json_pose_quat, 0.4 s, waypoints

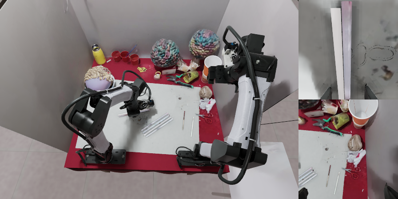R 270 -274 319, 48 0 -88, 1 -100 0, 92. L 239 105 16, 0 0 -100, -97 -25 0, 39. Camera -129 0 877, 47 2 -89, 2 -100 -1
{"right": {"position": [0.270, -0.274, 0.319], "rotation": [0.000, 0.969, 0.003, 0.247], "gripper": 0.092}, "left": {"position": [0.239, 0.105, 0.016], "rotation": [0.000, 0.791, -0.612, -0.002], "gripper": 0.039}}

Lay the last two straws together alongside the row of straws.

{"right": {"rotation": [0.000, 0.969, 0.003, 0.248]}, "left": {"position": [0.241, 0.105, 0.011], "rotation": [-0.002, 0.790, -0.614, -0.005], "gripper": 0.040}}
